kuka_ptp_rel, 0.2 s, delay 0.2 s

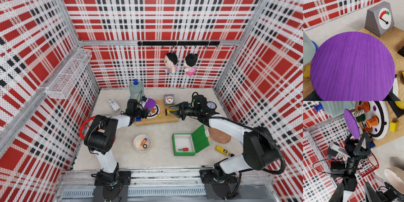R joints 21 84 51 6 -42 93, 339 -50 204, 37 86 -34, -46 -15 -87, 31. L joints -17 100 50 19 17 11, 435 117 103, 69 -53 -50, -61 -79 0, 76. Camera -140 91 837, 66 -2 -75, -2 -100 1

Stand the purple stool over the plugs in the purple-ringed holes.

R: GRIP(32.1)
L: PTP_REL {A1 0.01, A2 0.00, A3 0.25, A4 -0.40, A5 0.00, A6 0.00}
L: GRIP(63.8)
